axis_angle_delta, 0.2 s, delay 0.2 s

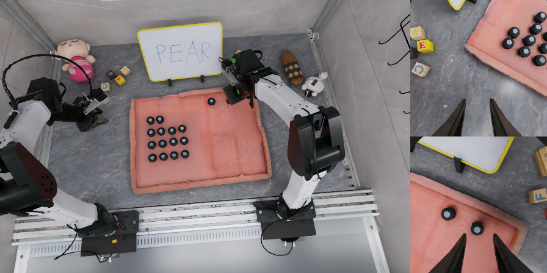R 430 -163 67, 34 18 -92, 45 -89 -1, 46. L 367 318 79, 24 -44 -87, -86 -50 2, 42. Camera 26 -27 827, 30 -2 -95, -8 -100 0

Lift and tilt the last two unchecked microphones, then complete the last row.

right position: -0.2 0.4 -2.0; rotation: 0.12 -0.56 -0.82 1.4; gripper: 4.7
left gripper: 4.3
